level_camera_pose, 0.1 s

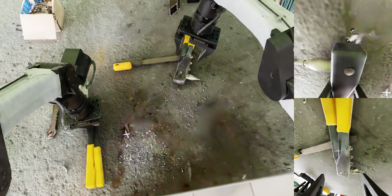R 29 650 476, -33 94 -12, 90 28 -34, 62. L -252 698 301, -1 100 -1, 99 1 17, 32. Camera 718, -12 88 46, 99 14 0
R507662369467594488590528466062 L437675325499600499599501517032

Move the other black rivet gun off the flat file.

L436676325499600499598501520000
